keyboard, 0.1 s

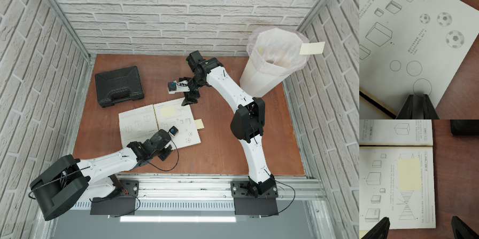R 22 740 426, -51 86 -8, -24 -5 97, 78. L -43 814 205, 37 85 37, 72 -1 -70, 15. Camera 844, 1 92 38, 100 -2 0

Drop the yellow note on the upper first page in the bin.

R> a2 f2 L> f1 x1
